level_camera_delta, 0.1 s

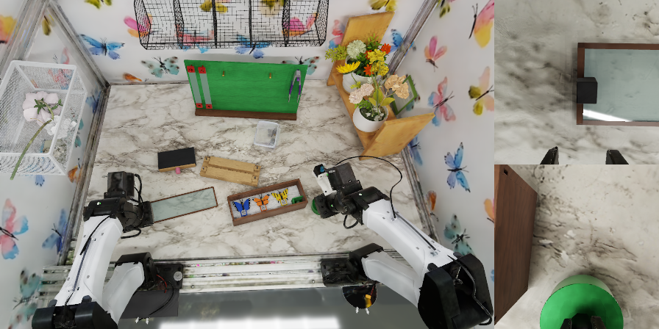R 236 858 303, -14 94 32, 93 1 37, 16. L -319 841 245, -7 98 21, 96 1 27, 33. Camera 901, 0 89 45, 100 0 0

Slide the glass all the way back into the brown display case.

R501502498499501499485 L497495521505501500501
